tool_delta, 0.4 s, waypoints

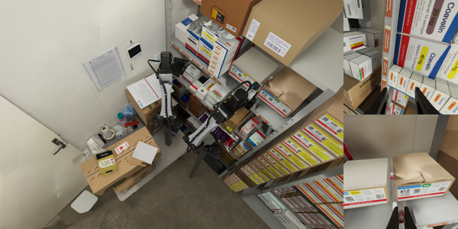R 427 887 555, 80 19 56, 57 0 -82, 10. L 85 957 798, 69 40 60, 18 -90 39, 39. Camera 1407, 0 90 44, 100 0 0

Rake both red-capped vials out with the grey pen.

R495504498498499500490 L500500500500500500501
